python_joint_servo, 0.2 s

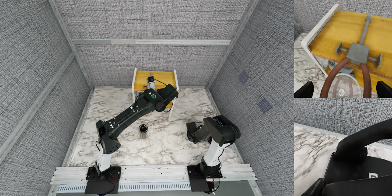R joints 10 105 19 26 68 58, 256 -417 32, 35 -88 -31, -93 -37 1, 59. L joints -56 112 126 -75 -57 -56, 350 34 353, 84 24 -48, 27 -96 0, 91. Camera -135 58 882, 65 -2 -76, -1 -100 1
right.servo_j([0.176, 1.829, 0.324, 0.459, 1.189, 1.007])
right.gripper.move(0.059)
left.servo_j([-0.979, 1.951, 2.208, -1.317, -0.987, -0.973])
left.gripper.move(0.091)

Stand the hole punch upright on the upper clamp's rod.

right.servo_j([0.181, 1.738, 0.336, 0.351, 1.198, 1.013])
right.gripper.move(0.019)
left.servo_j([-0.992, 1.966, 2.255, -1.374, -0.993, -0.995])
left.gripper.move(0.092)
